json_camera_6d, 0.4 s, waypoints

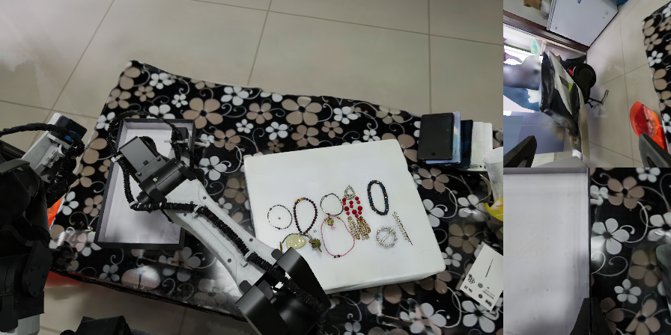R -142 32 777, 2 -5 100, 100 2 -2, 2. L -352 -30 534, -46 -60 65, 48 44 75, 94. Camera 812, 0 -45 -89
{"right": {"position": [-0.142, 0.032, 0.777], "rotation": [0.022, -0.998, -0.051, 1.000, 0.023, -0.017], "gripper": 0.002}, "left": {"position": [-0.352, -0.030, 0.534], "rotation": [0.744, -0.662, -0.089, 0.484, 0.443, 0.755], "gripper": 0.094}}

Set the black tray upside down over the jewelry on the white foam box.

{"right": {"position": [-0.120, 0.000, 0.715], "rotation": [0.154, -0.987, -0.050, 0.988, 0.156, -0.022], "gripper": 0.000}, "left": {"position": [-0.352, -0.030, 0.534], "rotation": [0.745, -0.661, -0.090, 0.484, 0.444, 0.754], "gripper": 0.094}}
